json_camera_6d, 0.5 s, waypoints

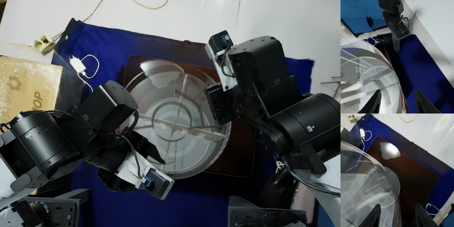R 102 -51 516, -22 -27 94, 91 -41 9, 50. L -35 115 491, 61 45 65, -51 85 -11, 49. Camera 835, 0 -16 -99
{"right": {"position": [0.102, -0.051, 0.516], "rotation": [-0.360, -0.870, -0.336, 0.907, -0.411, 0.094], "gripper": 0.050}, "left": {"position": [-0.035, 0.115, 0.491], "rotation": [0.604, 0.261, -0.753, -0.511, 0.852, -0.114], "gripper": 0.049}}

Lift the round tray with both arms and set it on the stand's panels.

{"right": {"position": [0.106, -0.058, 0.456], "rotation": [-0.387, -0.870, -0.306, 0.900, -0.429, 0.080], "gripper": 0.050}, "left": {"position": [-0.037, 0.108, 0.425], "rotation": [0.628, 0.219, -0.747, -0.496, 0.852, -0.167], "gripper": 0.051}}
